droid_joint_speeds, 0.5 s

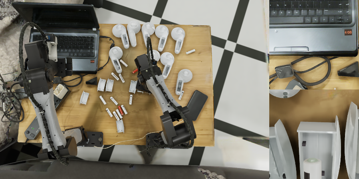R joints 23 89 57 -57 0 35, 237 -102 54, 0 1 -100, -21 -98 0, 10. L joints 13 77 99 -84 5 12, 277 248 306, 48 2 -88, -1 -100 -2, 93. Camera -17 -50 1263, 20 1 -98, 2 -100 0

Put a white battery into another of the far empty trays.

[-0.01, 0.09, -0.02, 0.09, 0.01, 0.00, 0.94, 0.00, 0.00, 0.00, 0.00, 0.00, 0.00, 0.00]
